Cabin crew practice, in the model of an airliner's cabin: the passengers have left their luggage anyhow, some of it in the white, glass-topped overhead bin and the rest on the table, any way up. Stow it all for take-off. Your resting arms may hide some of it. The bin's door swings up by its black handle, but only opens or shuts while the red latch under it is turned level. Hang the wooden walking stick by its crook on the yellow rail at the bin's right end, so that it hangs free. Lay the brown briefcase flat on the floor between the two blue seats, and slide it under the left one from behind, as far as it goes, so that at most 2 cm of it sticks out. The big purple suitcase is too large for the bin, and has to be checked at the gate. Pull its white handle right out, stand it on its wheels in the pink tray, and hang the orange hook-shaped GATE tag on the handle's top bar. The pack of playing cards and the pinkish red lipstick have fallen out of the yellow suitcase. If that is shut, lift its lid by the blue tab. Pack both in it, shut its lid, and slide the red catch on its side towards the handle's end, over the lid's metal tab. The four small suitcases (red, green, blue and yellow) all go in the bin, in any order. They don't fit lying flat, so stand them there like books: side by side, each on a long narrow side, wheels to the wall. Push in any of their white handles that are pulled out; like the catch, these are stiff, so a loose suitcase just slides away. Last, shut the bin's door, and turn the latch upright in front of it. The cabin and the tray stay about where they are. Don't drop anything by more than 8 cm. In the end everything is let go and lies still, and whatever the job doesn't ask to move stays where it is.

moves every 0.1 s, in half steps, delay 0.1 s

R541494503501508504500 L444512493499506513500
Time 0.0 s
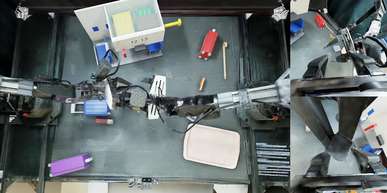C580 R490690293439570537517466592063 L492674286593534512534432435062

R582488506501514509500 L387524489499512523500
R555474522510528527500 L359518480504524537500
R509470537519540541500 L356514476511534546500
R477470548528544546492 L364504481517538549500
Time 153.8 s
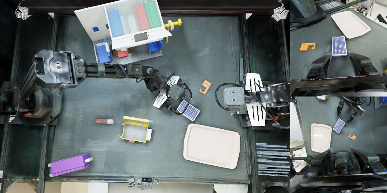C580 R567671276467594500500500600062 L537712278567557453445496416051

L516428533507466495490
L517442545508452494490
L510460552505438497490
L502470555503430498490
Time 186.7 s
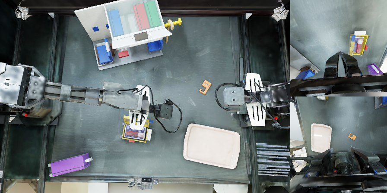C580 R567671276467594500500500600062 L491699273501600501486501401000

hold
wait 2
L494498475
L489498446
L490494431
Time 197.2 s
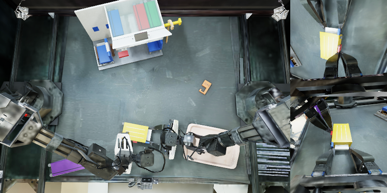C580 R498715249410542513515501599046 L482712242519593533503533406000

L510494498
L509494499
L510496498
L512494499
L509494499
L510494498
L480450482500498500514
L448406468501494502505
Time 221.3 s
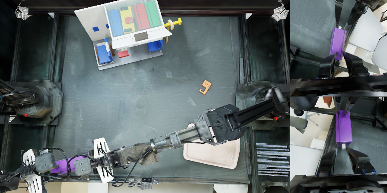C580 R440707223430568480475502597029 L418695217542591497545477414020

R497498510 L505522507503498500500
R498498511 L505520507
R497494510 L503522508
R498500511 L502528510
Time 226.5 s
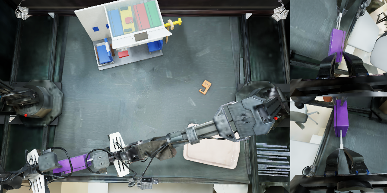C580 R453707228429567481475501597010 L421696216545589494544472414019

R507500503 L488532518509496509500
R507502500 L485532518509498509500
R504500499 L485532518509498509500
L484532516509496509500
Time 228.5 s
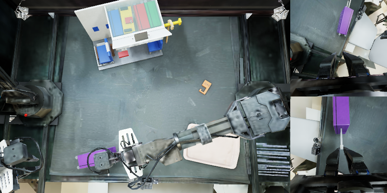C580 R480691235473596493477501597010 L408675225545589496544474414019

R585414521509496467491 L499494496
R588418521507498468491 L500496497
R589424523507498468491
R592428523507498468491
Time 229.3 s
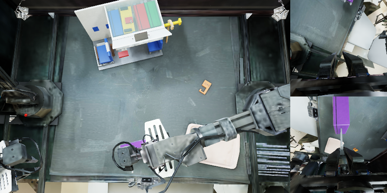C580 R514666244515599502476501597010 L408674225544589495545473414019

R610440511502518464491
R610436493498526462491
R609436484497532461491
R606462474495534462491
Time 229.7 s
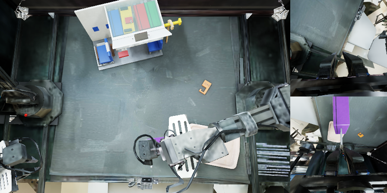C580 R534655245534594499490504599010 L408674225544589495545473414019

R603488469495536462491
R606528470496536456491
R610556469498536452491
R584562480500526461491
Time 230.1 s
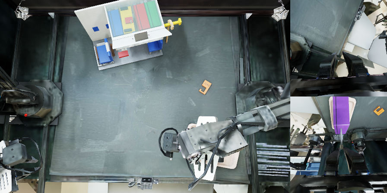C580 R555653240553584488516505599010 L408674225544589495545473414019

R556558490500514473491
R534542496499506481491
R524530500501504484491
R513518498501502487491
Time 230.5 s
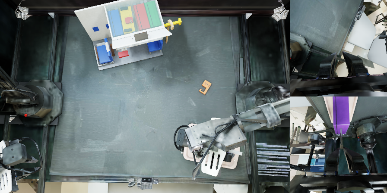C580 R565661238562576482525502597010 L408674225544589495545473414019

R504510499500500490491
R500508500500500493491
R500508500500500493491
R500506500
R499506498
R497506500
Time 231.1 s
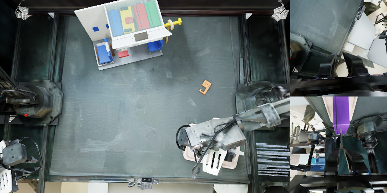C580 R566662238564575482526501596010 L408674225544589495545473414019

R497508500
R497506500
hold
hold
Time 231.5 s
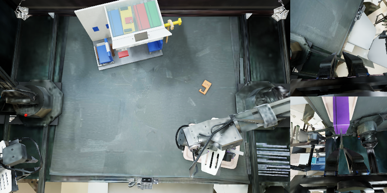C580 R566663238566573482526500596010 L408674225544589495545473414019

hold
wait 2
R494504502496498488491
R490508502495498479491
R488510504494498475491
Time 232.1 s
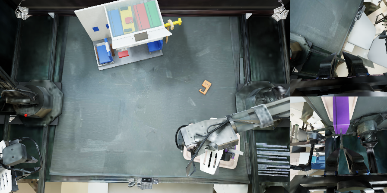C580 R566664238569570482526500597010 L408674225544589495545473414019

R490504502496500483491
R493506500497498492491
R494510499498498497491
R497512500
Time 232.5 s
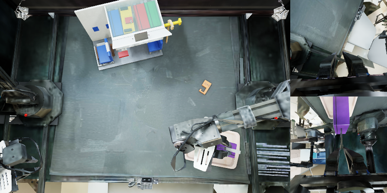C580 R565665239576562481525499597010 L408674225544589495544473414019

R497512500496500498491
R497508500
R498504501
hold
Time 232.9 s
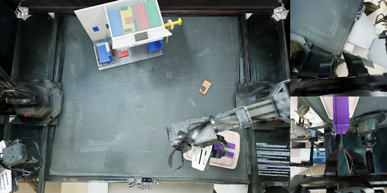C580 R564667239577561480525500597010 L408674225544589495545473414019

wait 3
R502504499 L523496547507512503509
R502506499 L550496595516524508509
R502504499500500500519 L560496627517524510514
R503502500500500500519 L554500633518520512509
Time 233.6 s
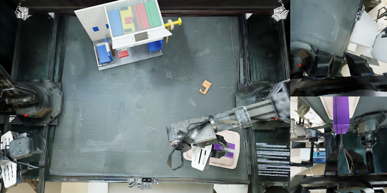C580 R564667239577561480525500597011 L414672234542590495534479408030

R486486508502500499515 L545502630516522513514
R468470517503500498500 L541502628516522513509
R453468521512510504500 L536502624514522512514
R450472523521520512500 L534500618512522514509
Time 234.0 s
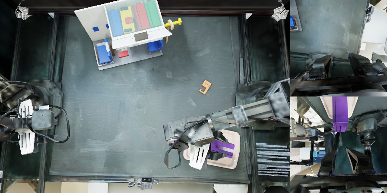C580 R561665240578560480526499597027 L424670258537593499518492402047

R464492528536526513500 L529502597509520513514
R480508534551530510500 L525502578506518513510
R490514539559532510500 L522498541503514508505
R497512541559530510500 L518498519499510506500
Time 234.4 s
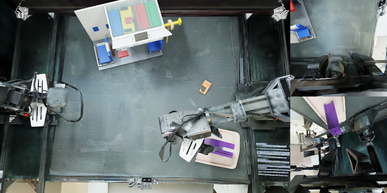C580 R556664245572567483542478588027 L429670276531595503505501400062

R499512544560532509500 L513500501498508504500
R501514546560532509500 L508500497
R499516547560532512500 L505500494
R499516547560532512500 L504502495
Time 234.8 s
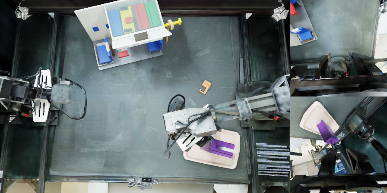C580 R556667252568574494558452565027 L430670278530595502501502400062

R496520547559534515500 L504502495
R496524547559534517500 L504502495
R496528549558532520500 L504500495
R496532549557532521500 L502500496
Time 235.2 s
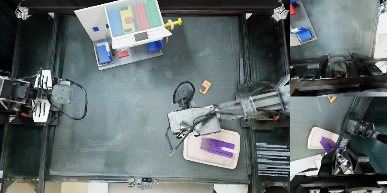C580 R556671258563578507572439532027 L431670278529596502501501400062

R496538549558532523505
R496544549557532526505
R494550551557530529506
R493554549555528530500
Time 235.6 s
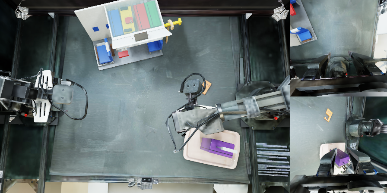C580 R555679266556580521582444494032 L431670277529596501501501400062

R493562549555526532506
R491566550554526535500
R494570553553522536506
R496574557553520536500
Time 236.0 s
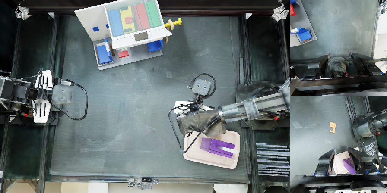C580 R554691274547580537586467462039 L431670277529596501501501400062

R501570553546516531506
R505566553543512526500
R508546543532506514500
R511530534523502506500
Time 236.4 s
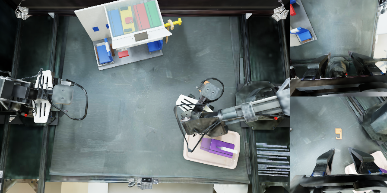C580 R555703283539576552583494445045 L431670277529596501501501400062

R507514520514498502500
R502506510508498501500
R502502506506496501500
R501500504504496499500
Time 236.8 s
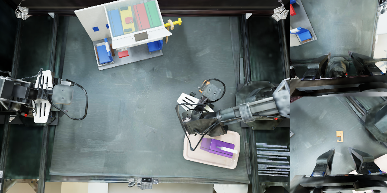C580 R556706285539573556583499444045 L431670277529596501501501400062

R498500504
hold
hold
hold
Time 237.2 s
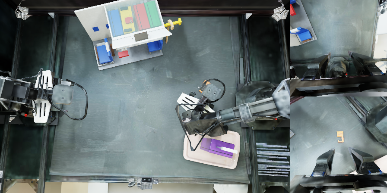C580 R556706286538573557583500445045 L431670277529596501501501400062

hold
hold
hold
R504520509501500502500
R507540517500498503500
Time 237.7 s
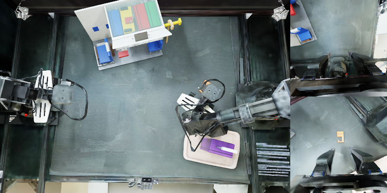C580 R556706286538572558584500445045 L431670277529596501501501400062

R503534515
R507532517501500502500
R509530520
R513530522502500499500
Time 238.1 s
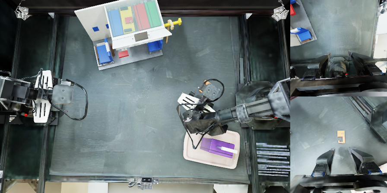C580 R557712288536572559585501447045 L431670277529596501501501400062

R507518517
R508514514
R508514514
R510514515
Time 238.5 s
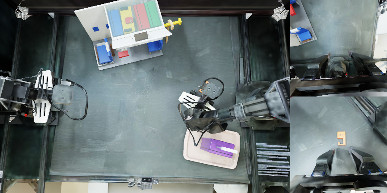C580 R558715291536572560585501448045 L431670277529596501501501400062

R509514513
R509514513
R508512514500502497500
R508512514
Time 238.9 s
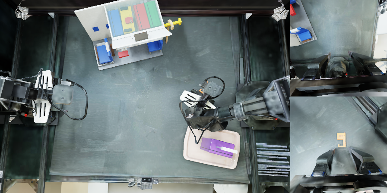C580 R560717292536571560585501448045 L431670277529596501501501400062

R504506509499502498471
R505504507500502500471
R507506503499504498483
R504504502497502500490
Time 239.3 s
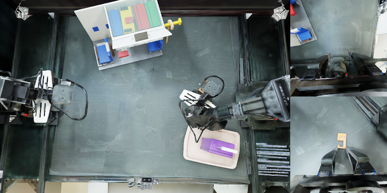C580 R560718294536571561585502448028 L431670277529596501501501400062

R506504501497502500490
R506504501497502500490
R504504502
R504504502
R504504502
R504504502
R506504501
R504504502
R504504502
R506504501
R511470505499504496490
R517436507501504492490
R510418500495498493490
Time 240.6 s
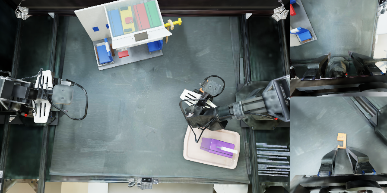C580 R561716294538570561585500448028 L431670277529596501501501400062

R498418494488494496490
R493430480472482495490
R492440471460472492490
R495446462452464487490
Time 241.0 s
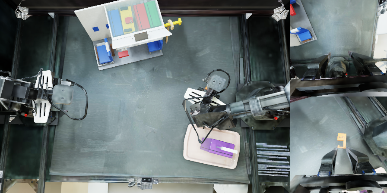C580 R563703292538573557589488456028 L431670277529596501501501400062

R498448460448462485490
R499450457445462485490
R501450456445462485490
R501448456445462485490
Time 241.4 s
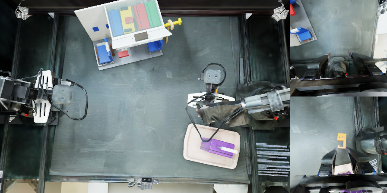C580 R564695285535584542593467488028 L431670277529596501501501400062

R499446454444462486490
R499446454442462484490
R499446454444462483490
R498446452445462485490
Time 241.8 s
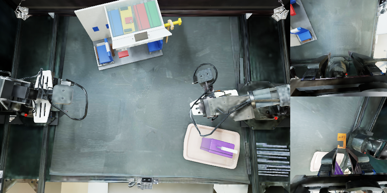C580 R566687278539589522586456526028 L431670277529596501501501400062

R498446452444462483490
R498446452444462483490
R498448452444460483490
R497448453444460483490
